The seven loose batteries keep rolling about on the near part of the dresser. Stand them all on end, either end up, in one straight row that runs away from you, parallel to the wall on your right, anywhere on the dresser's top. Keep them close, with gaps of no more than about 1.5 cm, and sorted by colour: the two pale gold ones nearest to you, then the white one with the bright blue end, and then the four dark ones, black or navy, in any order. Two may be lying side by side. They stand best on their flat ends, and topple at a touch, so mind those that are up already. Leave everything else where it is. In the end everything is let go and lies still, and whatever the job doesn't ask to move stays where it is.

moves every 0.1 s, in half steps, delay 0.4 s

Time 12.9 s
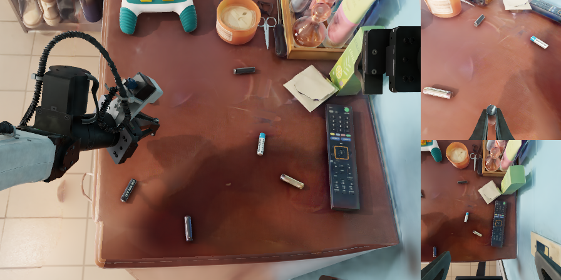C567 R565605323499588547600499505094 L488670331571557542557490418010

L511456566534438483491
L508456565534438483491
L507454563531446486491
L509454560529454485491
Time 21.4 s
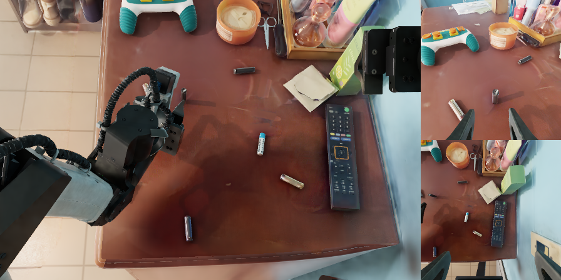C567 R565605323499588547600499505094 L495665340534541585593500463039

L471506428438502522495
L467504424440502521500
L467500424440500521500
L464496421442500521500
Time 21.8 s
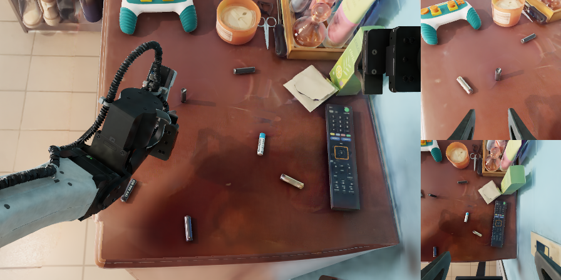C567 R565605323499588547600499505094 L490664333527566570593501463035

L463494424443500520500
L460498422442498521500
L459506423440498521500
L461512424440498521500
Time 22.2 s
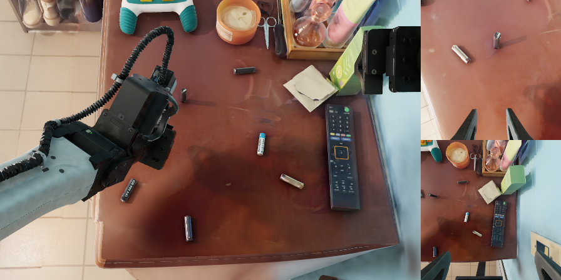C567 R565605323499588547600499505094 L488666325519584551592502462033

L467510435453498517500
L473506441457500516500
L476502451460500513500
L480500458462498512500
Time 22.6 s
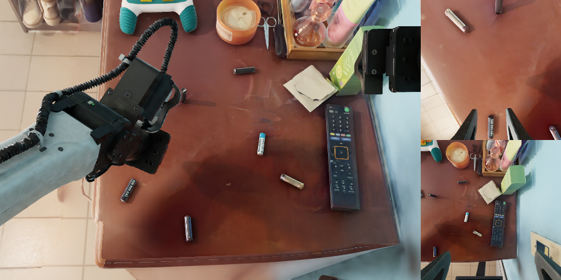C567 R565605323499588547600499505094 L483665317511595529592502462033

L482498464468498510500
L484496463468500510500
L485496467466500511500
L486496469466500511500
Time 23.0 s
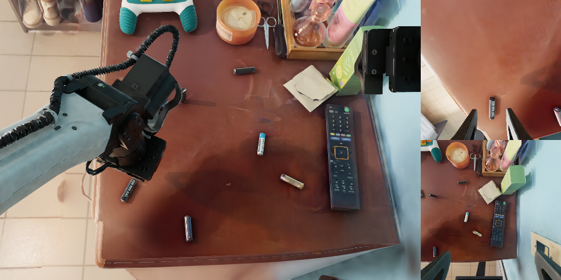C567 R565605323499588547600499505094 L480668311503599511593502462033

L486498469466502511500
L488500468468502510500
L489494472473502509500
L490490474481502506500
